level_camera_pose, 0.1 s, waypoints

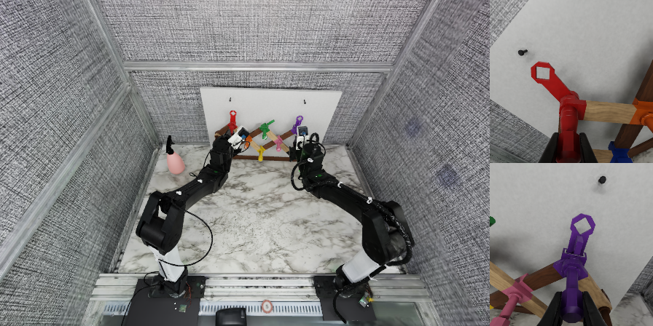R 230 593 621, 2 7 100, 98 -18 -1, 19. L -60 583 642, 11 1 99, 74 66 -9, 19. Camera 886, 0 77 64, 100 0 0
R557648405502507600598482499019 L485646410511501599574566491019

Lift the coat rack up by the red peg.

R559644405505501600599484495000 L482645410507501600574566495006
